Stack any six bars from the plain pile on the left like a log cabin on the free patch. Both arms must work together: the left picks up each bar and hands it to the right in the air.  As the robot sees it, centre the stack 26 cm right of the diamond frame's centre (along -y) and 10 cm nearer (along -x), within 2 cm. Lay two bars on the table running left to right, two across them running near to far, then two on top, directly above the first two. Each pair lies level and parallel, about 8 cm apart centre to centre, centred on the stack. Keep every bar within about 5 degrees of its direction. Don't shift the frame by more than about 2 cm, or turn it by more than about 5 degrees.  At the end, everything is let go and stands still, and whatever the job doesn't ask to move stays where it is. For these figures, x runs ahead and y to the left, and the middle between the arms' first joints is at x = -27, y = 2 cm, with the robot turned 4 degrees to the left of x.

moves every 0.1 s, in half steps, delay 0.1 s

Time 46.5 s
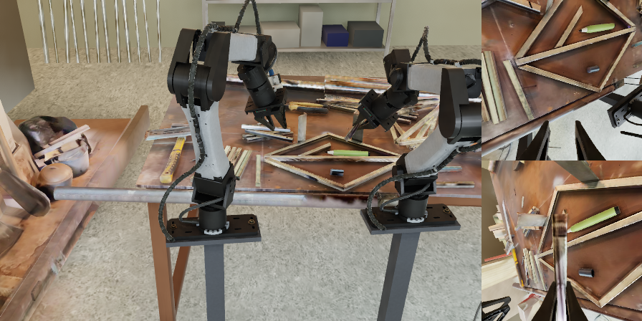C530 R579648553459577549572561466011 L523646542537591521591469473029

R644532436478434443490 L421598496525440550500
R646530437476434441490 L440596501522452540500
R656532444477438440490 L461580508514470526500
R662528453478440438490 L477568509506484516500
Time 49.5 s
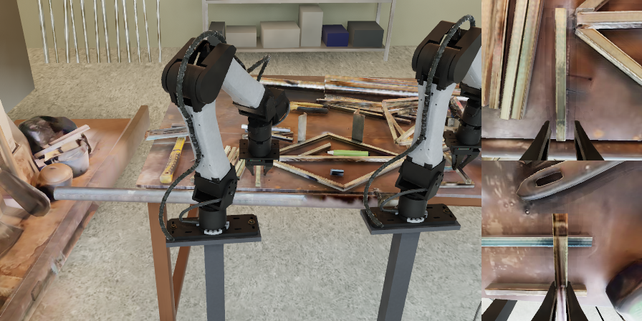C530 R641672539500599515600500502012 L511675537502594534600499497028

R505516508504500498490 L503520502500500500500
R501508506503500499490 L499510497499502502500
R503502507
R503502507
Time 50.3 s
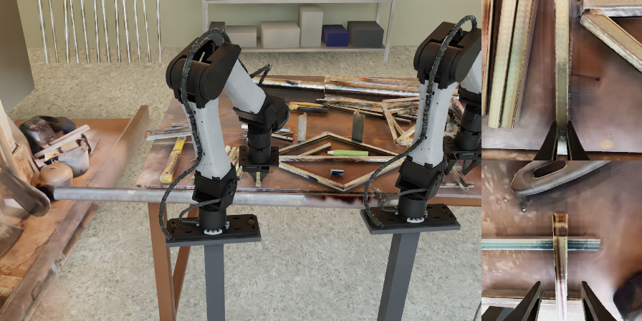C530 R641675538499599514600501502046 L511679536501594533600500498011

R506500506 L503500499500502500490
R506498506
R502484504 L501488496
R499472502500500500500 L498476492497500501490
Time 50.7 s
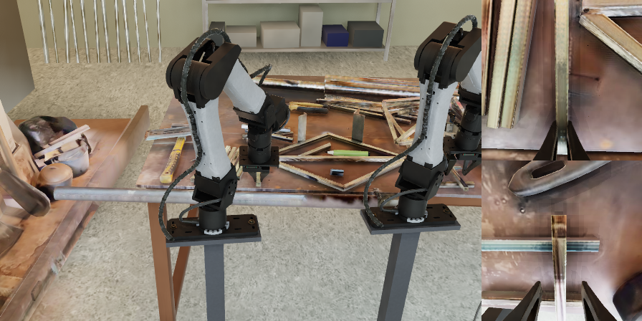C530 R641675539499599515600501502046 L511679536501594533600500497011

R479438499500506507500 L501446477491506499490
R460410495498510513500 L503418466486512496490
R410390499503528533500 L537390472482534472490
R362386503507542552500 L562382474474554452490
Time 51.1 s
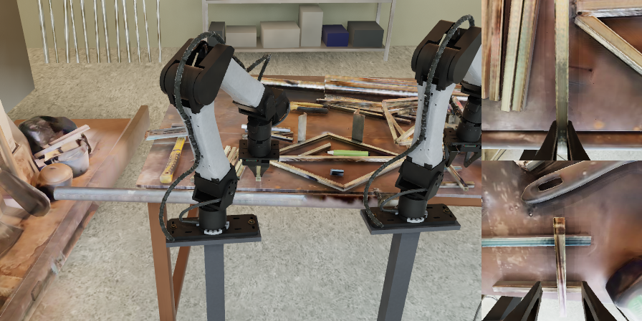C530 R640667540498599516600502498046 L512671534504595530600498494011

R333400508509552563500 L581392493473560442490
R328408512511558567500 L592402509477562437490
R338416526515560565500 L605418518478560435490
R347418537519562562500 L608426525479560434490
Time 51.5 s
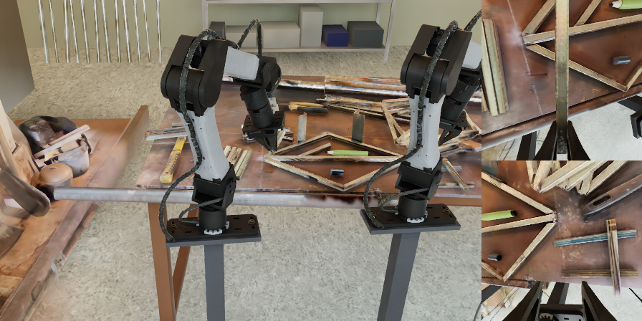C530 R621654543482595525596523483046 L521657537530593520594475476011

R351428542519564562500 L610432529480554435490
R356438542517568561500 L607434534480550435490
R359438552523570563500 L601438528483538446490
R364432562529572562500 L592440524485526457490
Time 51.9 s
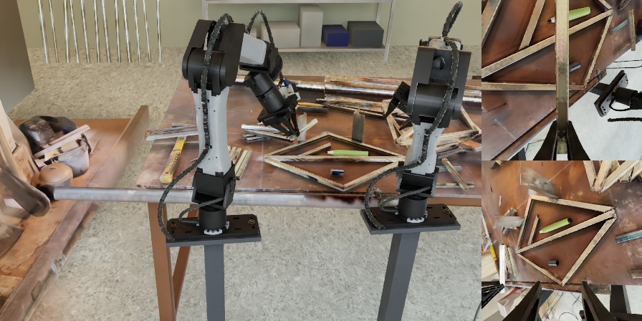C530 R594641548465583543577552463046 L538650545558581495573446459011

R359434566530562560500 L568444506493514474490
R357436569532554557500 L549450494498508484490
R380472567524536540500 L530460486500506488490
R407500566519524522500 L517468492499504490490
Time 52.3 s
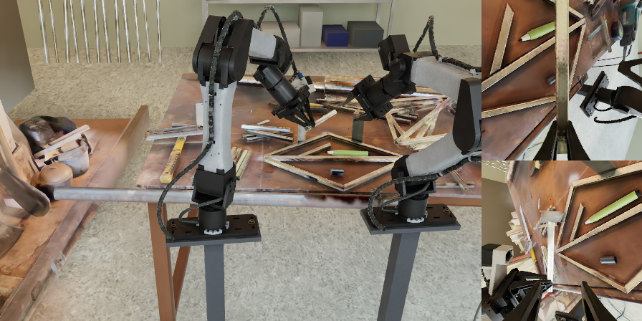C530 R565636551452568555557573461046 L547646548565575489564438455012

R449520557512518508500 L509470497499502490490
R466528538506508499500 L508468498500502488490
R485508523509506501500 L510470499502502489490
R496488521513506502500 L510470499502502489490
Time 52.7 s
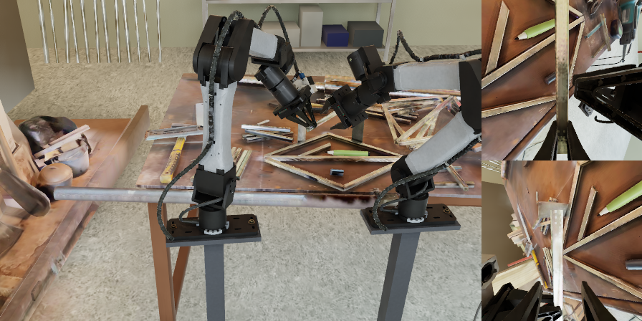C530 R555644555452569554554572455046 L547645547565575488564438455012

R501480520515506503500 L508472498501500491490
R502482516513504502500 L506478499502500494490
R503484514512504500500 L502484497
R503484514512504500500 L501490498
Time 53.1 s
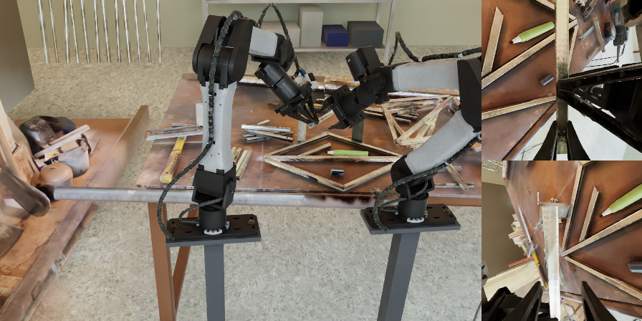C530 R555644556452568555553573456046 L549643547567573488561436454012

R502486511511504502500 L500496500
R502490508507502500500
R501494503
hold
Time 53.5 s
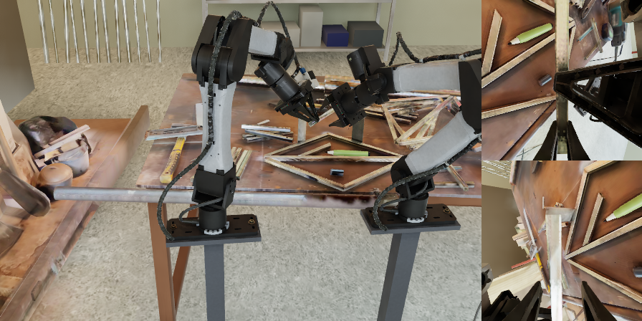C530 R555642558453566559552575458046 L549642547568572488561435454012

hold
hold
R496496502500498500488
R492492505503498499488
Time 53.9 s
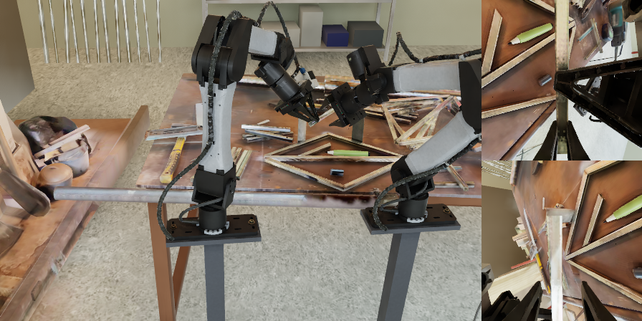C530 R555642558453566559552575458043 L549642547568572488561435454012

R493492503503498499494
R495492504
R498492506500500500466
R498492506500500500466
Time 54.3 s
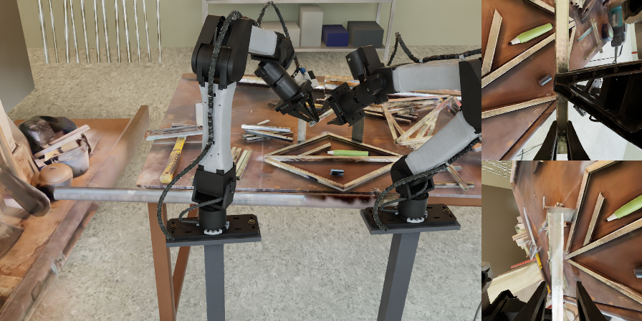C530 R555642558453566559552575459035 L549642547568572488561435454012

R499494504500500500487
R501498503498500499490
R501498503498500499490
R501498503498500499490
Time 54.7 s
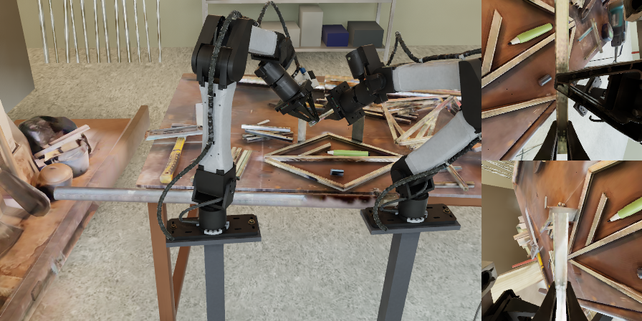C530 R554641558452565559552575460011 L549642547568572488561435454011

L500502500500500500526
L501502498500502500526
L501502498500502500520
R500496500
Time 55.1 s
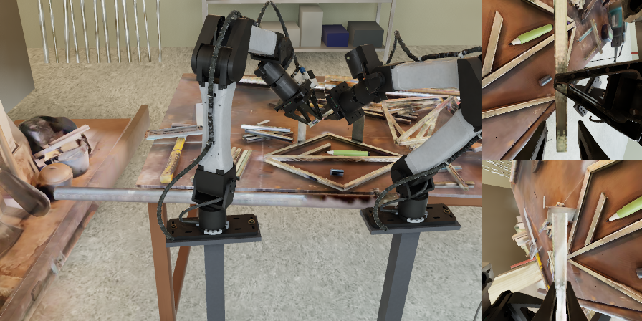C530 R554642558453566559553574459011 L549641547568572488561435454035

R500494500
R499494502
R500494500 L492492505
R500496500 L486482507
R508510484499490497490 L450478508501502506500
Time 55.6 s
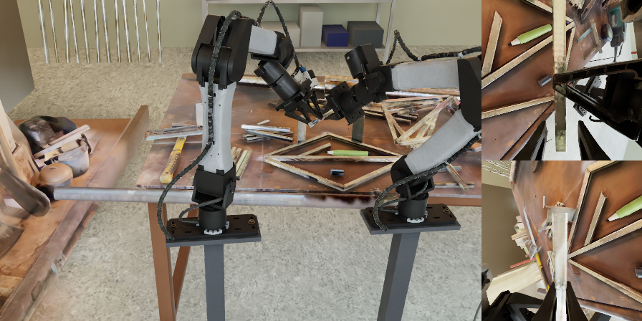C530 R554642558453566558553574459011 L549641547568572488561435454036

R518524469495480492490 L415484502501504513500
R548542448490466479490 L367508492509502527500
R575564429483454467490 L338524478518502538500
R604574420477444451490 L326536470527500544500
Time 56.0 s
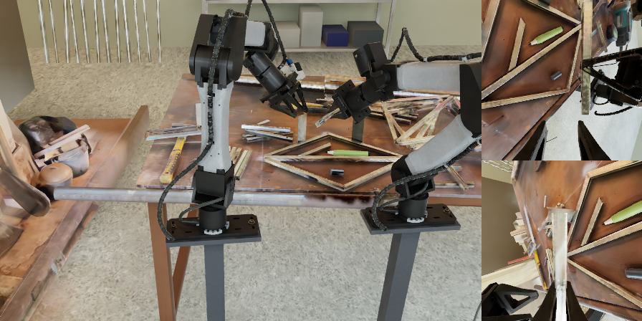C530 R560641557452567557558573464011 L536638551564576493565441451036

R619572413475436443490 L327548469530498546500
R631560420474432438490 L332560469529496547494
R637546429476430434490 L334568473528496549494
R638548435471430434490 L335572479531496548494
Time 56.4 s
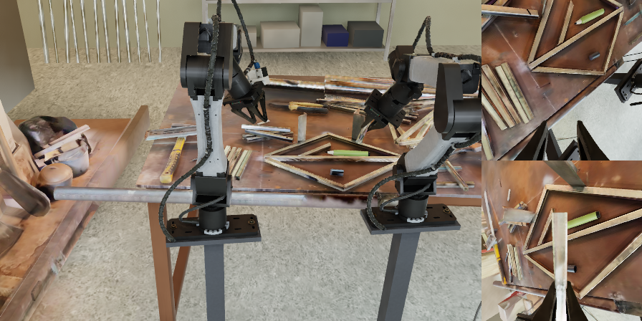C530 R583648550466584543582549470011 L509643547547588509577464448032

R640550436471430434490 L338572485531496548500
R642552447474436433490 L344578487530496546500
R643550460479440434490 L349580490530494546500
R619556468482454448490 L377584491522496536500
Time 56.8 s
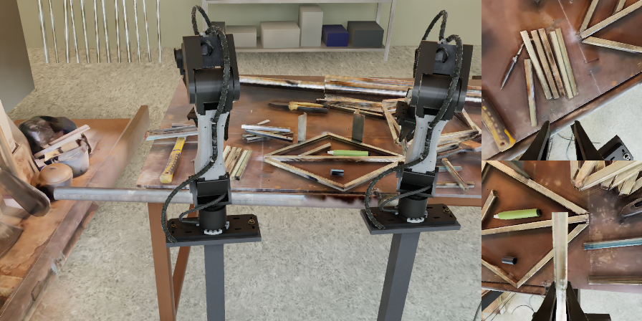C530 R608655545488596526598515488011 L484653543527593525587488451028

R600564474485468461490 L402582496517496525500
R552566472487484484490 L446572496505498510500
R512568467484494502490 L474564488494496501500
R489550474487498508490 L495544490494498498500
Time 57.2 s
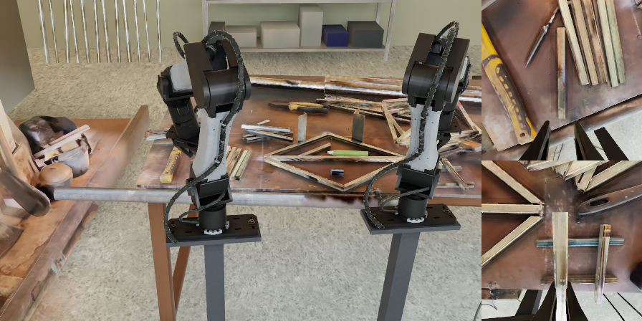C530 R623661542504598520600496500011 L471664541516593532589500455028

R486534481492498509490 L499528490
R487524484493500507490 L499518490
R485522483493500507490 L499516490
R483522482492500509490 L500516488
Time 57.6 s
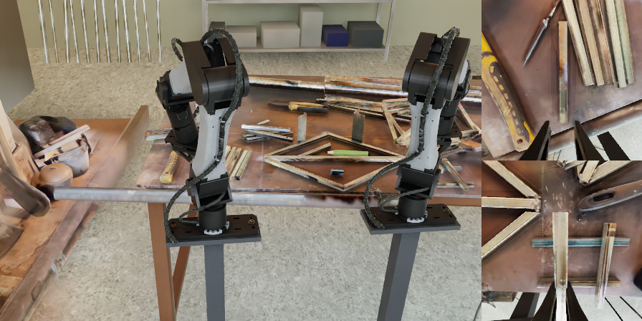C530 R624665541504598519600496502011 L470667541516594531589500455028

R481522481492500509490 L500514488
R485518483492500509490 L500510493
R488510490496500507490 L499506494
R490504493 L499504497
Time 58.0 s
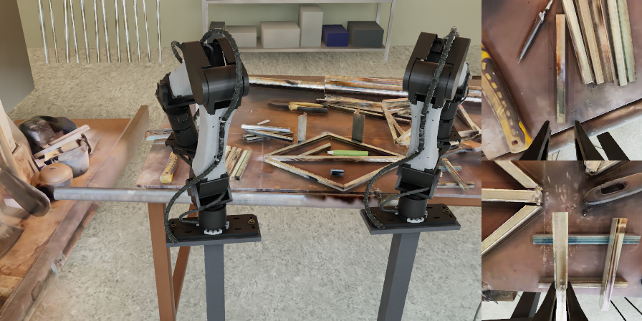C530 R622667539502599516600498502012 L470669540516594530590499456028

R492502495
R494502494
R498500496
hold
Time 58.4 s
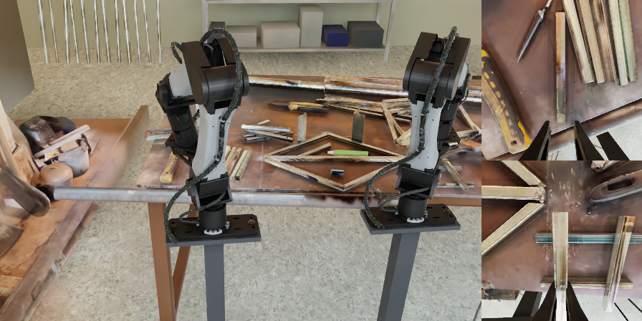C530 R622668539500599516600500502012 L470669539516594530590499456028

hold
hold
hold
R506506509504500498490 L496508517503498502500
R511514517506500494490 L493516533508498503500
